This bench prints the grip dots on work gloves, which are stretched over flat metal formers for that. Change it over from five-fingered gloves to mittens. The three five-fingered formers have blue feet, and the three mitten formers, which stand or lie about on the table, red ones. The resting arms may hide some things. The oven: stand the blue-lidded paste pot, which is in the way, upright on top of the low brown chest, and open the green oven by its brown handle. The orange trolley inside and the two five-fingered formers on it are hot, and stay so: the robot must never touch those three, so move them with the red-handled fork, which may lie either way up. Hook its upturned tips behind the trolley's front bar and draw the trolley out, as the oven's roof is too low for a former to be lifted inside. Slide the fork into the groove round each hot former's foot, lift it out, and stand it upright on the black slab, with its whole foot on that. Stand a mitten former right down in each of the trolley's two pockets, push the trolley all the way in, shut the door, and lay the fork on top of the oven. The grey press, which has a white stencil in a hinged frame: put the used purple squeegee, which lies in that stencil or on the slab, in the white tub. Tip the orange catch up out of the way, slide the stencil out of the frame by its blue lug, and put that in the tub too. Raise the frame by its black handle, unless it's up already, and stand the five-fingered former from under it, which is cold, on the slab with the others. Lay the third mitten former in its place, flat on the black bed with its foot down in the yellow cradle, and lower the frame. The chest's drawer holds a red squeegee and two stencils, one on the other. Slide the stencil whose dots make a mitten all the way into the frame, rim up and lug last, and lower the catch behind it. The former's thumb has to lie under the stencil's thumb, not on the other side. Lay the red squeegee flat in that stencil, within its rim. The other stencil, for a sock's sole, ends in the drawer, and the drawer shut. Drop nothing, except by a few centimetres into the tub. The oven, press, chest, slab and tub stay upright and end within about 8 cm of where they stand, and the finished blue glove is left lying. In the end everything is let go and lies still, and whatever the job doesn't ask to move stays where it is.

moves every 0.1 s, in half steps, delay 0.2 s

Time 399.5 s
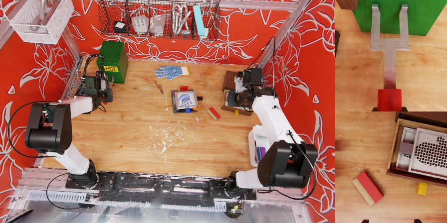C560 R579675369504587550600500494040 L423698395501571570600498501020

L496504492
L498504493
L498504493
L498504493
L498504493
L498504493
L498502493
L499502496
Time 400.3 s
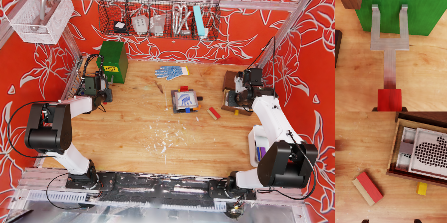C560 R579675369504587550600500494040 L423698395500571570600498502020

hold
hold
hold
hold
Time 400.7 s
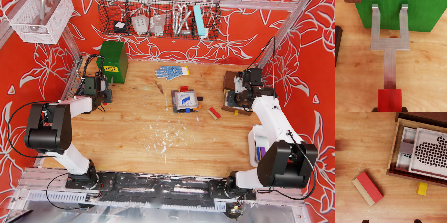C560 R579675369504587550600500494040 L422698394499573569600499502020

hold
L499492489
L498486480502502501490
L497486446500502500490
L494486413496502501490
L494474396490506499490
L494464401486510497490
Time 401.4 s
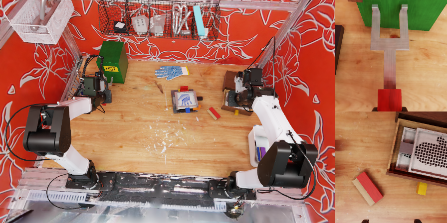C560 R579675369504587550600500494040 L422697391499573569600499502020

L495420435492514493490
L500392458495516490490
L502364494503518491490
L504348518512518489490
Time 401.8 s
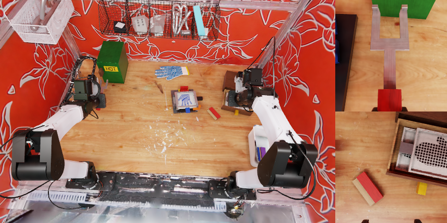C560 R579675369504587550600500494040 L419686380501574568600498501020

L506388551510518489490
L505430576508516490490
L508484604499516489490
L509516620495516490490
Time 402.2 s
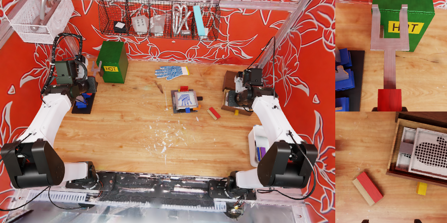C560 R579675369504587550600500494040 L417661387506566575600495497020

L510520624495516490490
L507512625498514489490
L507506602499512489490
L505508578499512491490
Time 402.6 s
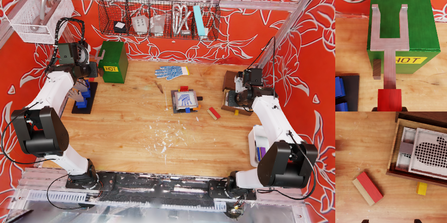C560 R579675369504587550600500494040 L417663408512568573599490492020

L506510557496510492490
L507510553496510492490
L516514556498508493490
L523522557498508493490
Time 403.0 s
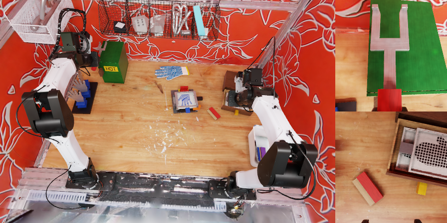C560 R579675369504587550600500494040 L416663422516567572599488490020

L523526557498506495490
L517526555
L520518534
L520512515
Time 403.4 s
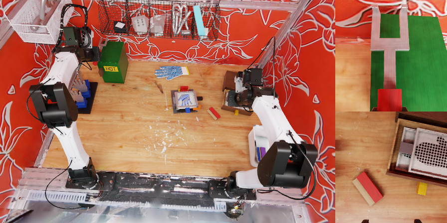C560 R579675369504587550600500494040 L415665432517567573599487489020

L516512497
L511514493497504497490
L510512495
L510512495
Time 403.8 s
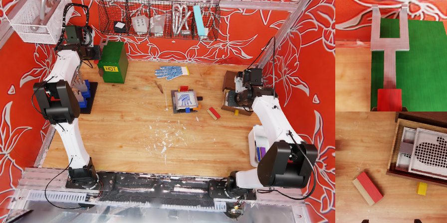C560 R579675369504587550600500494040 L415666435517567572599487489020

L512512496
L512512496
L513512494
L512512496
L510508497
L509504499
L509504499
L509504499
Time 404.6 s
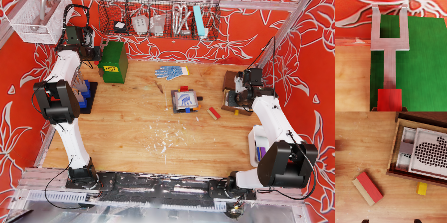C560 R579675369504587550600500494040 L416667435517568571598486489020

L509504499
L509504499
L507504498
L507502498
L504500499
L504496501
L504496501
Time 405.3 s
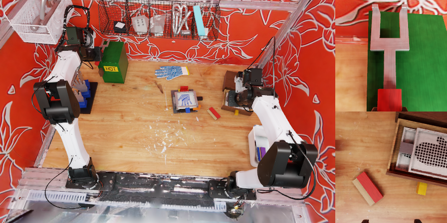C560 R579675369504587550600500494040 L416668434518568571598485489020

L504496501
L504496501
L504496501
L504496501
L504496501
L502496501
L502496501
L499494502
L499494502
L499492502
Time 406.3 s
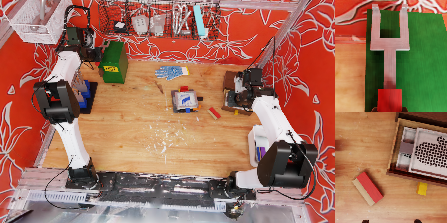C560 R579675369504587550600500494040 L417669434519569570598485488020

L503494510503500503490
L504496518505502504490
L504496518505502504490
L504500520505500504490
L501506522
L498504518
L496502518
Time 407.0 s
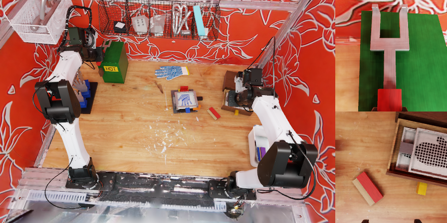C560 R579675369504587550600500494040 L418669435520568571598485487020

L490504509501498504490
L487506506499496504490
L485508501497496503490
L485508501497496503524
L485510501497496503524
L487508502497496503521
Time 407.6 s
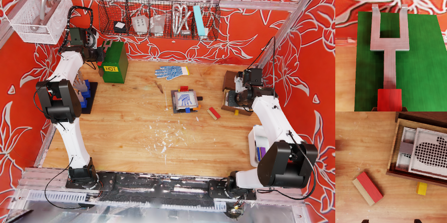C560 R579675369504587550600500494040 L419669436520568571598485486021

L487508502
L487510502
L487510502
L487510502
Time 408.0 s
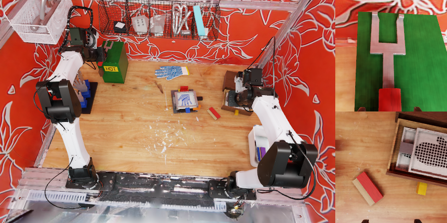C560 R579675369504587550600500494040 L419669436520568571598485486043

L487510502
L487510502
L489510502
L493510502
L494512498
L494512498
L497512497
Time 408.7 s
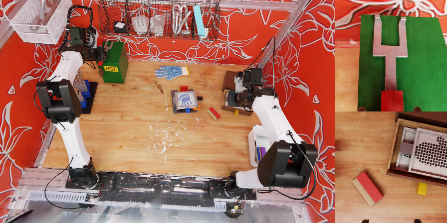C560 R579675369504587550600500494040 L418669436519567571598486487043

L497512497
L497512497
L497512497
L497514497
L497514497
R485512488485500501460 L494486475496502499500
R470522477472500503460 L494458451499504497500
R430536482450496504482 L492436436
R398546488435492505500 L490414425503506499500
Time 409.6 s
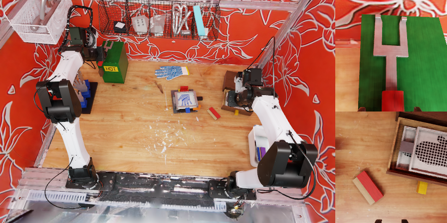C560 R578675369503588548600499494009 L418669436519568571598486487043

R374554492429490503500 L512390424516518497500
R367562481427490498500 L535390417523532495500
R383556472435492492500 L590428411530556491500
R400548470446492490500 L636456412540576488500
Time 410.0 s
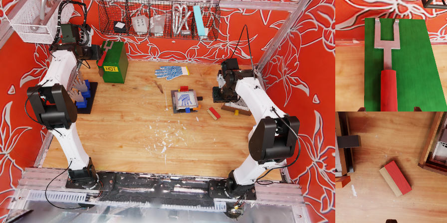C560 R560681373499597523600500503000 L418658427522565573598486484043

R429536484466496495500 L661494408541584487500
R449528501482498498500 L673508410541588487500
R474518502489502501500 L672512407543588485500
R489512496491504501500 L664510406545586486500
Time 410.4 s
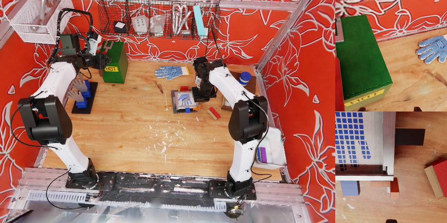C560 R542689374501600504599499511000 L434657413547555569587484454043

R498508489491504501500 L655518406544584483500
R498506487491502501500 L652526404544582483500
R498506487492502499500 L647536405542580483500
R498506487492502499500 L643552404538580481500
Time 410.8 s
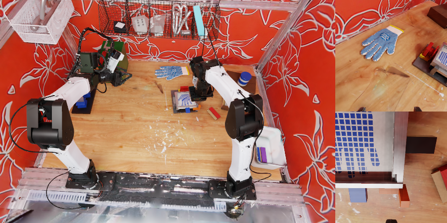C560 R540690376501600504599499511000 L459666399575543550560486421043

R500508487492502499500 L636572407532576481500
R500506487492502499500 L630586405527574484500
R500506487492502499500 L610580415520562486500
R500508487492502499500 L593570426517554487500
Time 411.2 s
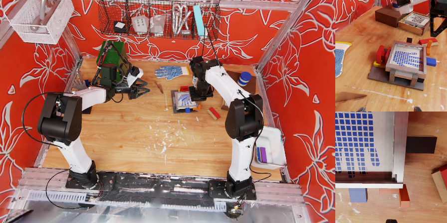C560 R540690376501600504599499511000 L482677386592531523525496403043

R500506487492502499500 L558554448509536493500
R500508487492502499500 L535546466501522496500
R500506487492502499500 L515520480501512498500
R500508487492502499500 L508504488501508496500
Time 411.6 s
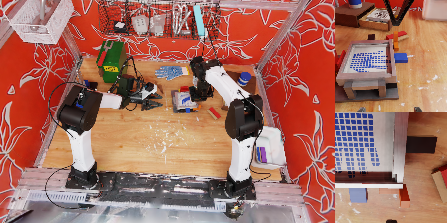C560 R540690376501600504599499511000 L497690376596527501502499400043

R500506487492502499500 L506498489501508496500
R500506487492502499500 L506498489501508496500
R500506487492502499500 L505500487499508497500
R500508487492502499500 L505500487497508497500
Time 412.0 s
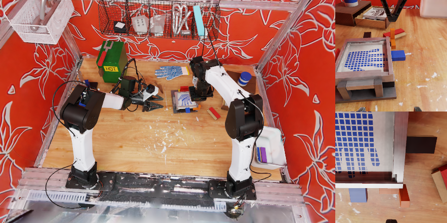C560 R540690376501600504599499511000 L497692376596527500500501400043

R500506487492502499500 L505502487497508497500
R499506489492502499500 L505502487497506497500
R499506489492502499500 L503504486497506497500
R499506491494502500500 L503504486496506499500
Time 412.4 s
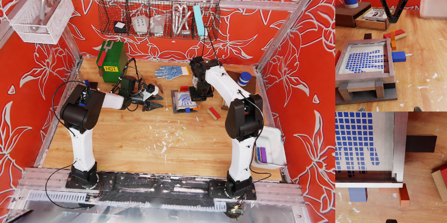C560 R540690375501600503599499511000 L498691376596527500500502400043

R499508491494502500500 L503506484494506498500
R499508491494500500500 L501506484494506498500
R499508491494500500500 L501506484494506498500
R496534494493500502500 L501506484494506500500
R492558497495500502500 L501506484494506500500
R494576492490500503500 L501506484494506500500
R496582486489500502500 L501506484494506500500
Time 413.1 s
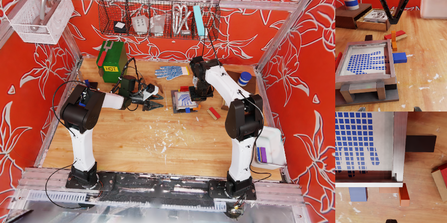C560 R540690375501600503599499510000 L498691376597526501500503400043

R511546493493498502500 L501506484494506500500
R528510497499498504500 L503506484494506498500
R535494502 L503504486494506498500
R544494502 L503504486494506498500
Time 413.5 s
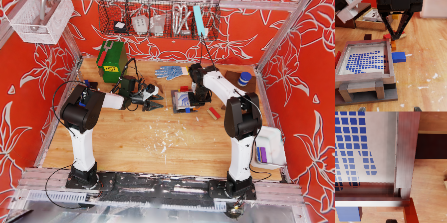C560 R540699374501600500599499510000 L498691376596526500500502400043

R540498501502496501500 L502504488494506498500
R538500500 L502504488494504498500
R538520494499498497500 L502506488496504499500
R538538488492500497500 L502506488496504499500
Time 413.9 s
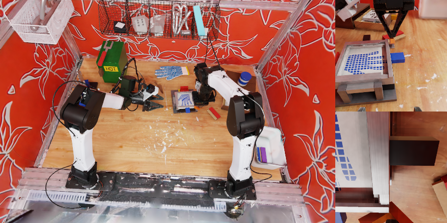C560 R545700375498600499600502510000 L498691376597526499499502400043

R530532487492500497500 L502506488496504499500
R519524488494498498500 L502506488496504499500
R506510494499496497500 L501506490494504498500
R501498498501496496500 L501506490494504498500
